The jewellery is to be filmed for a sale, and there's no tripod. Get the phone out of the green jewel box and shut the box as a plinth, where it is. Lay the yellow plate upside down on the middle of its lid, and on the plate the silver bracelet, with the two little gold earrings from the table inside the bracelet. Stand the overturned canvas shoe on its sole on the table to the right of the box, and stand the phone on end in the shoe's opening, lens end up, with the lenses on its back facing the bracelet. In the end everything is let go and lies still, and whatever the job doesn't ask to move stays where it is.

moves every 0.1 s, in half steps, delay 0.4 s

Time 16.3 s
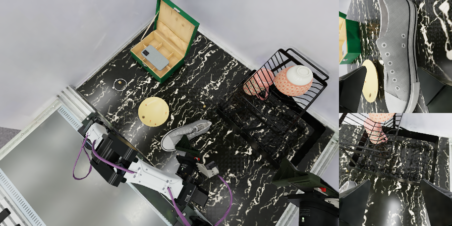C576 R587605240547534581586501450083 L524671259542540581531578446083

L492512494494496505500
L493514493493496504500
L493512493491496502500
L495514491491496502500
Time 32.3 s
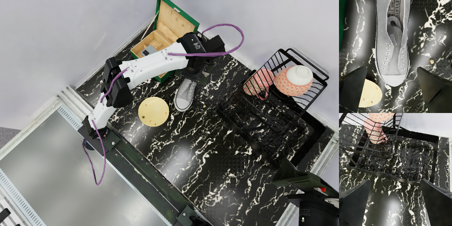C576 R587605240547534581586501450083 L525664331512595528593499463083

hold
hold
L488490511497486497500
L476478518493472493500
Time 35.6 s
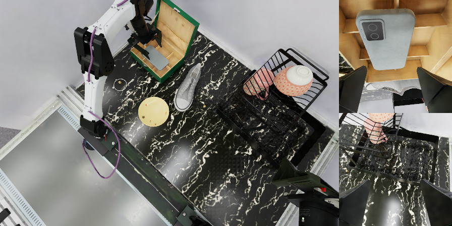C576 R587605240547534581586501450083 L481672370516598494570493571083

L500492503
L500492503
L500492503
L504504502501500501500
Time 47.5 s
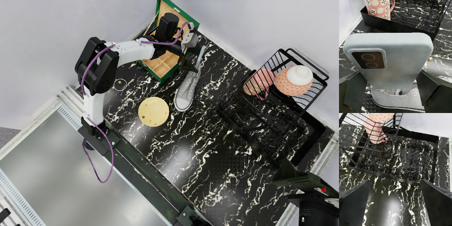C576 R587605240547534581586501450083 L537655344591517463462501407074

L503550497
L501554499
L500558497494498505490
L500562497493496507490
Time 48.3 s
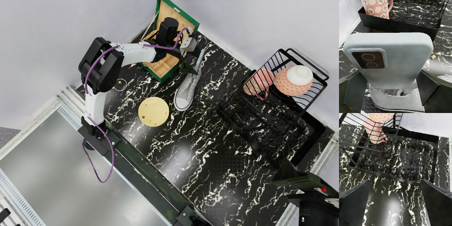C576 R587605240547534581586501450083 L537657343591514460459506409074

L501560499489496512490
L500560500489496512490
L500560500489494512490
L500558497488494513490
L501556499488492516490
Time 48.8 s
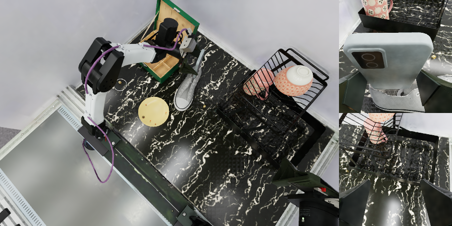C576 R587605240547534581586501450083 L537658343591514460459506409074

L500556500488492516490
L500556500488492516490
L500556500488492516490
L500556500488492516490
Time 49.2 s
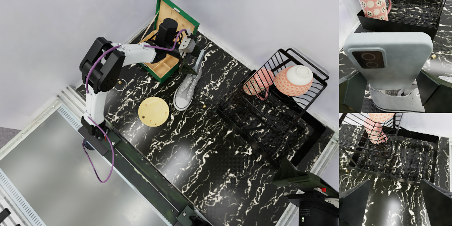C576 R587605240547534581586501450083 L537658343590512458457508410074

L500556500488492516490
L500556500488492516490
L500556500488492516490
L500556500488492516490
L500500500500500500490
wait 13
L500504500497500505490
L499504499494500508490
L500502497491500511490
L500500497488502513490
L502498496486502515490
L502498496486502515490
L500496494489502512490
L500496494492502509490
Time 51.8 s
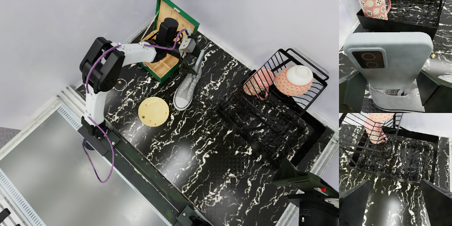C576 R587605240547534581586501450083 L537658343590514458457507410074

L500494494493502507490
L500490494496502504490
L499490496
L499490496
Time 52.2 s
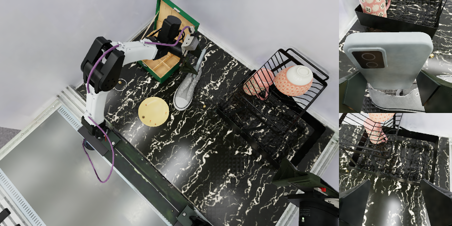C576 R587605240547534581586501450083 L538658343589517458457501410074

L499490496
L499490496
L499490496
L499490496
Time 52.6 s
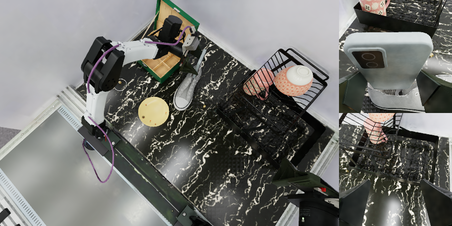C576 R587605240547534581586501450083 L538658343589518458457501410074

L499490496
L500490497
L500490497
L499490499
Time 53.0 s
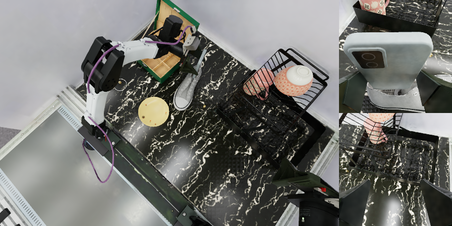C576 R587605240547534581586501450083 L538659343588519457457499410074

L499490499
L501492499502502496490
L501496501503502495490
L501502501503502495490
L501510501505502493490
L501516501505502493490
L501524501505502493490
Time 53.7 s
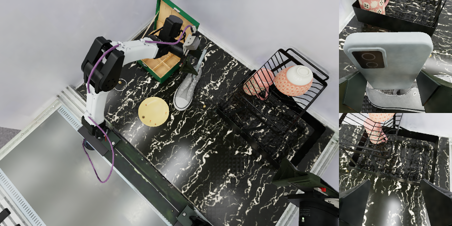C576 R587605240547534581586501450083 L538659343588519457457497410074

L501524501507500493490
L499530501506500495490
L499534501507500496490
L499536501506500498490
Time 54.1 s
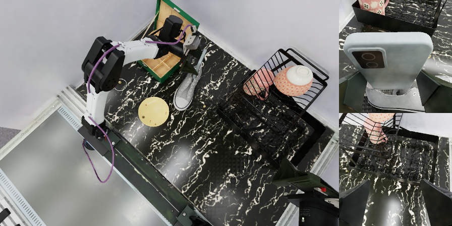C576 R587605240547534581586501450083 L538659343588518457457496410074

L499540501
L497544500
L497544500
L497544500
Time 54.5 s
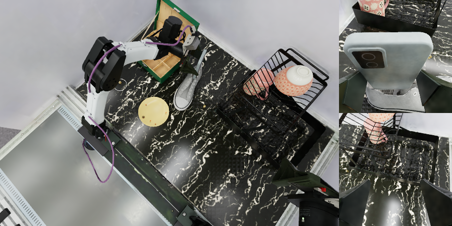C576 R587605240547534581586501450083 L538659343589517457456498410074

L497540500
L499528501
L500512503509498498490
L501506504510498496490
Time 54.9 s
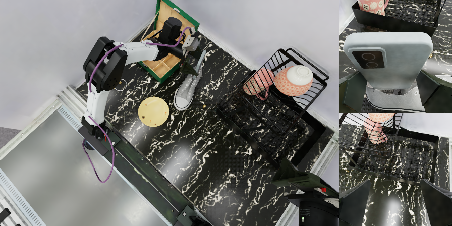C576 R587605240547534581586501450083 L538662343588516456456497410074

L501504504507498496490
L501502504507498496490
L502498506507498496490
L502498506506498498490
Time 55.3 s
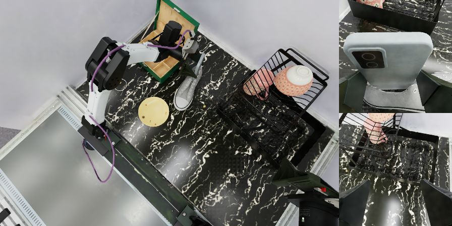C576 R587605240547534581586501450083 L538665342588517456456495410074

L501496504
L500496503
hold
hold
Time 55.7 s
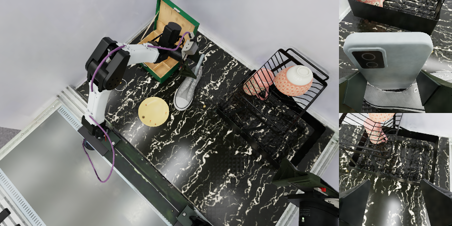C576 R587605240547534581586501450083 L538666342588517457456497410074

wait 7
L499498501500500500514
L500496500500500500510
L500496500500500500509
hold
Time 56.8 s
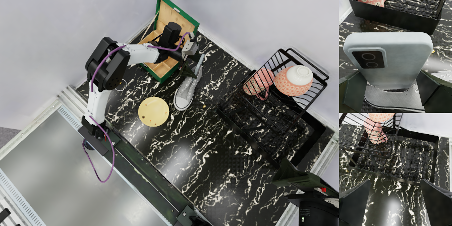C576 R587605240547534581586501450083 L538666342589517457457498410074

hold
hold
hold
hold
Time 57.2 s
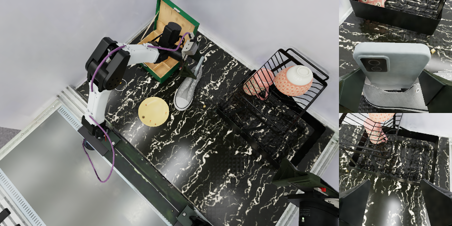C576 R587605240547534581586501450083 L538666343589517457457499410083

hold
L493494504
L487488506
L477480513
L471470515
L466470519
L469470517499504499500
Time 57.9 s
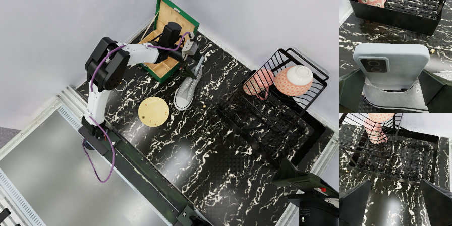C576 R587605240547534581586501450083 L538665342589517457457499410083

L478474509499508499500
L487480501499508499500
L492486497499508499500
L493490495497506497500
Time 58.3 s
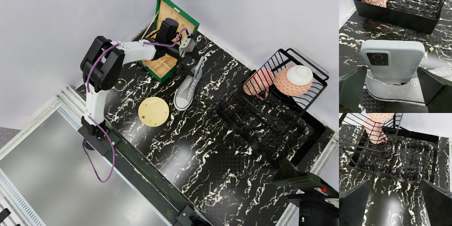C576 R587605240547534581586501450083 L534662345589519459459499409083

L496490496497506497500
L496488498497506497500
L496488498497506497500
L496488498497506497500
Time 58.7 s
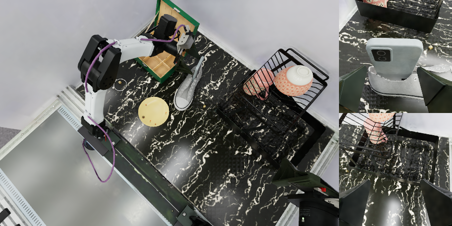C576 R587605240547534581586501450083 L532661346589520458458499409083

L497490500499504496500
L499496499
hold
hold
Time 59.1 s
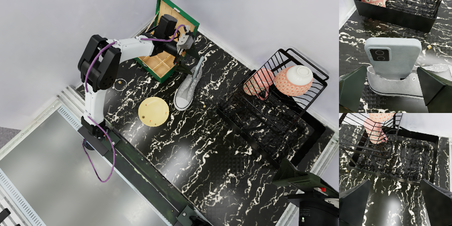C576 R587605240547534581586501450083 L532660346588519457457499410083

hold
hold
hold
hold
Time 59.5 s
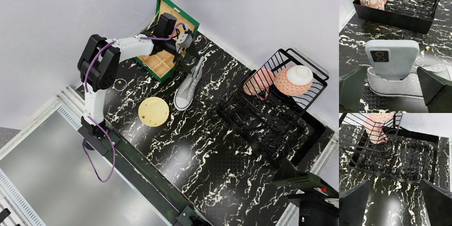C576 R587605240547534581586501450083 L532659346588518456455499411083

L500504500
L499506499
L499506499
L475496514510490502465
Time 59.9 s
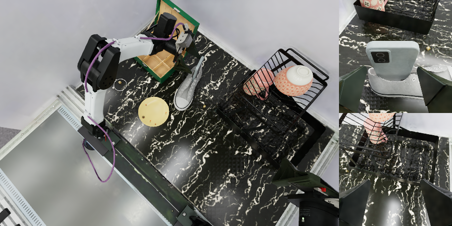C576 R587605240547534581586501450083 L532658346588517456455501411083

L453486531521480503465
L423466558546464504474
L404448585572450506500
L409440596590446508500
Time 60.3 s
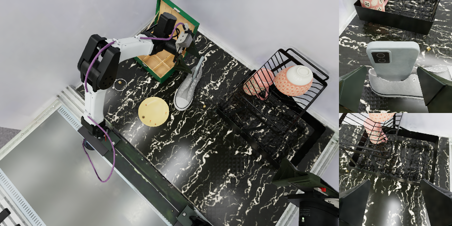C576 R587605240547534581586501450083 L532658346588517456455500411074

L420446597598446514500
L433464599601450520500
L433480602599448527500
L430482608600448532500
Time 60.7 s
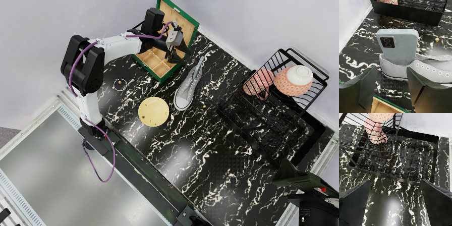C576 R587605240547534581586501450083 L519649354594525478472524407048

L428472612603448535500
L423456619604446539500
L420446624604444542500
L425446623598444544500
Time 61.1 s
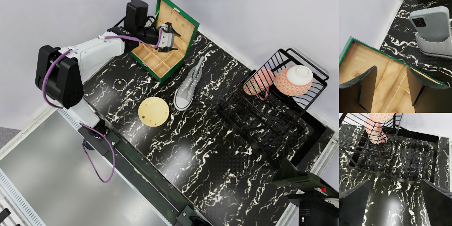C576 R587605240547534581586501450083 L510642364593534512488562422048

L430450620592446544500
L457470599567458534500
L484490584542470524500
L500510564522480515500
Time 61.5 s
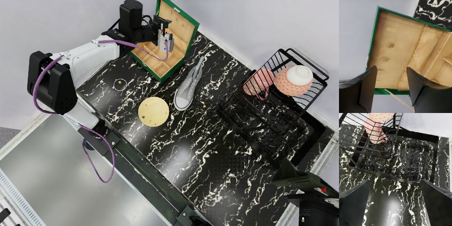C576 R587605240547534581586501450083 L501635378581535547488589455048

L507510550514486509500
L505498533512490505500
L506492524511492504500
L506492522510494502500
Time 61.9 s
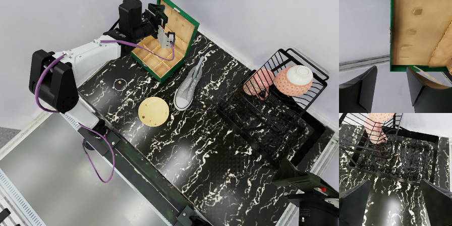C576 R587605240547534581586501450083 L497633389569531566481595475048

L506496522510494502500
L506498519508494503500
L506500519507494502500
L506502516505496503500
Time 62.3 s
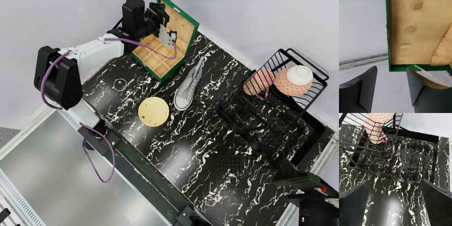C576 R587605240547534581586501450083 L497633391567530567480595476048

L504500510
L501496504
L501494501
hold
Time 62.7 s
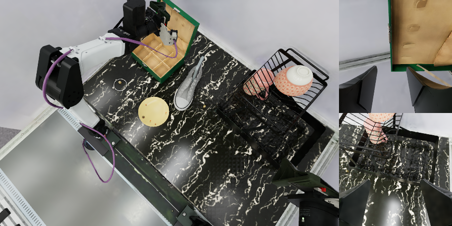C576 R587605240547534581586501450083 L497633393566530569480596478048

hold
hold
hold
hold
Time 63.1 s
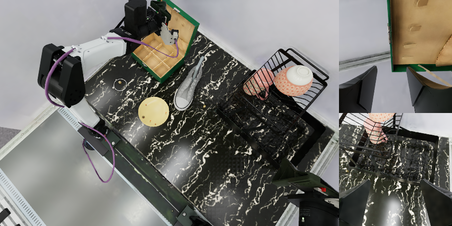C576 R587605240547534581586501450083 L498633394565529570479596480048

L508504506
L515508514
L523512523
L525518526496500501500
L523518523
L517514517
L511516512494498502500
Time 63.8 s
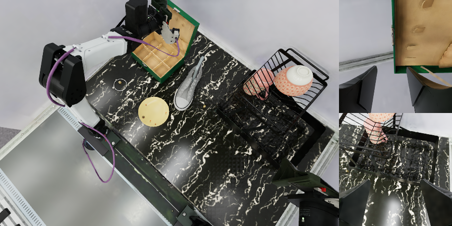C576 R587605240547534581586501450083 L499632395566528570480596480048

L509520510493498504500
L509522510493498504500
L509526510491498505500
L508526509491498505500
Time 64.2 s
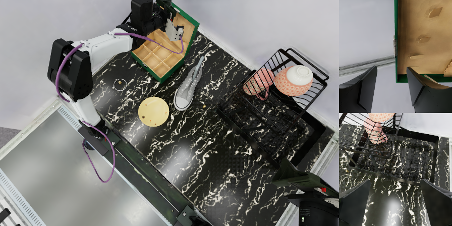C576 R587605240547534581586501450083 L503632399566527570480596481048

L507526507491498505500
L501524504493500504500
L499522501493500504500
L496522498493500504500
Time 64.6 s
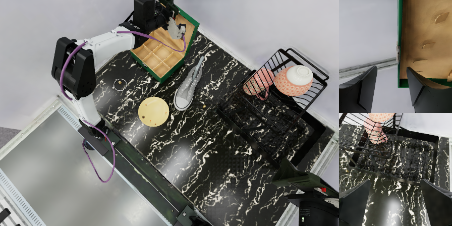C576 R587605240547534581586501450083 L505633401566528570480596481048

L496520498493500504500
L496518498493500504500
L496518498493500504500
L497516500494500502500
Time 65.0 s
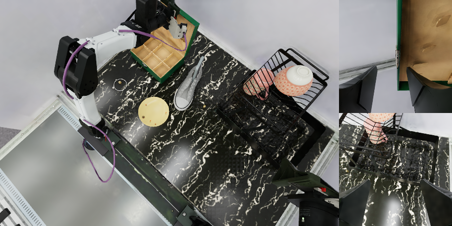C576 R587605240547534581586501450083 L506633402566528570479596481048

L497512500
L499508501
hold
hold
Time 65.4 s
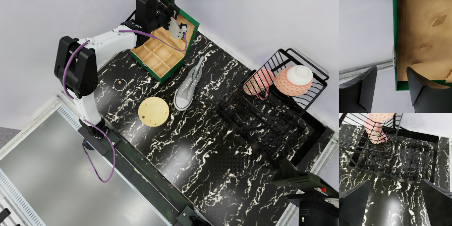C576 R587605240547534581586501450083 L506635401565530569478595479048

hold
hold
L500498500500500500460
L501500499499500499460
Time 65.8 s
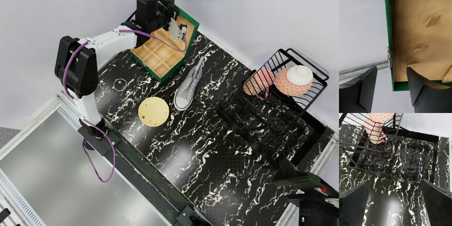C576 R587605240547534581586501450083 L506636401565531569478595478048

L501498499500500500463
L500498500500500500491
hold
hold
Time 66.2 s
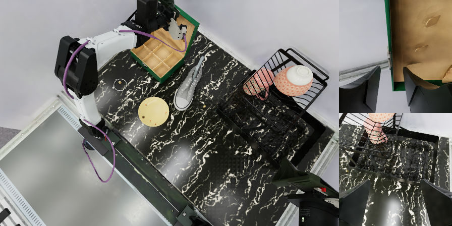C576 R587605240547534581586501450083 L506636401565531569478595478009

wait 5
L499484496509500492497
L496470493516502485497
L488464484524502479497
L479458473528502475497
L473456463531504475497
L471456459531504475497
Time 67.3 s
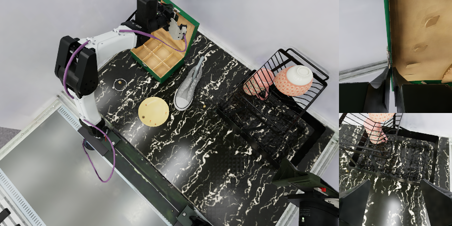C576 R587605240547534581586501450083 L506636401565531569479595478004

L470458457531504475497
L469460456531504475497
L467462454533504476497
L466462453533504476497
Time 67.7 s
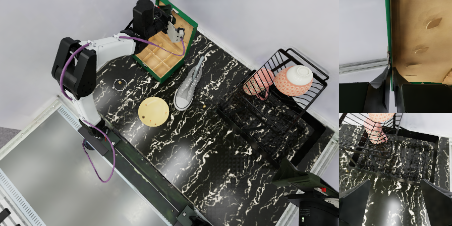C576 R587605240547534581586501450083 L503635398568517572489599487004

L466464453533504476497
L465466451534504475497
L463472452531504475497
L463476452531502475497
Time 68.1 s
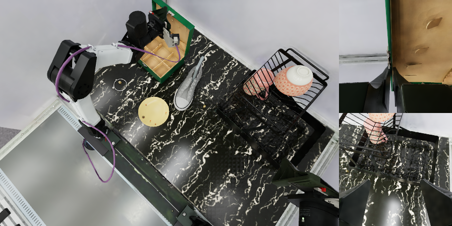C576 R587605240547534581586501450083 L498634394568502573499600498004

L469480458528502478497
L473484463527502482497
L479492470518502487497
L484498476513502491497
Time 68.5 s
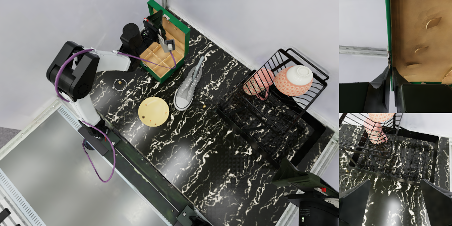C576 R587605240547534581586501450083 L494634389568489572509599507004

L488498481509502495497
L491498484507502496497
L492498485506502498497
L492498485506502498497
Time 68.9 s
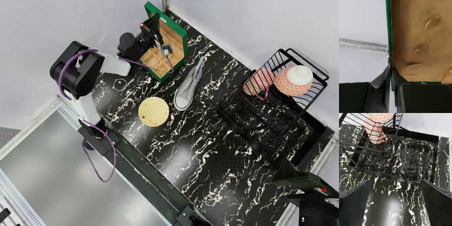C576 R587605240547534581586501450083 L491634386567480571515598513004

L492498485506500498497
L492498485506500498497
L494496487506500498497
L496496490
L498496494
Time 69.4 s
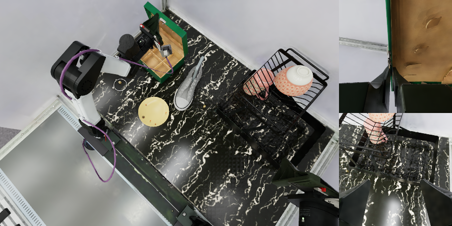C576 R587605240547534581586501450083 L491634386567479571516598514004

L500496497
L500496500
hold
hold
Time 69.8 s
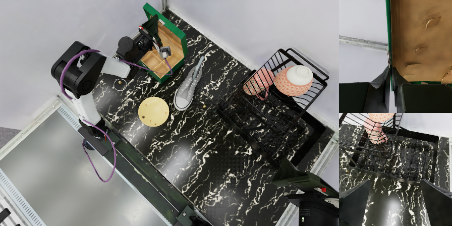C576 R587605240547534581586501450083 L490634385567477571517597515004

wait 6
L500496500501500501540
L500496500501500501540
L500498500500500500540
L500506503494500500520
L500510506493500501516
L500510506493500501509
